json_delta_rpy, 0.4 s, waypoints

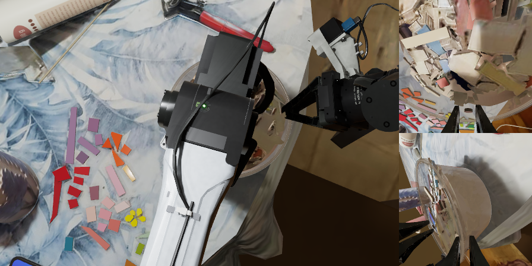R 146 -137 75, 56 52 -65, -47 -45 -76, 13. L 198 -13 88, 2 -1 -100, -98 -18 -2, 21. Camera 136 70 807, 12 -13 -98, -76 -66 0

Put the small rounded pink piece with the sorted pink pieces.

{"right": {"position": {"x": -1.0, "y": -0.3, "z": -0.4}, "rotation": {"roll": 0.5, "pitch": -0.1, "yaw": -0.4}, "grip": 0.10}, "left": {"position": {"x": -0.6, "y": 4.8, "z": -10.2}, "rotation": {"roll": 1.4, "pitch": 0.8, "yaw": 0.5}}}
